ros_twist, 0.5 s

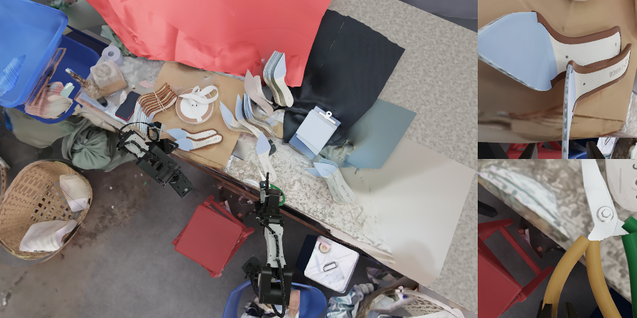R 235 -57 45, 22 38 -90, 85 -52 -1, 9. L 91 405 77, 66 -21 -72, 54 -55 64, 35. Camera 75 -70 1344, 15 17 -97, 74 -67 0

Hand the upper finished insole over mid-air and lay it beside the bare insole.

right_twist: {linear: {x: -0.029, y: 0.121, z: -0.006}, angular: {x: -0.01, y: -0.01, z: -0.25}}
right_gripper: {position: 0.000}
left_twist: {linear: {x: 0.015, y: -0.004, z: -0.018}, angular: {x: 0.00, y: 0.01, z: 0.00}}
left_gripper: {position: 0.034}
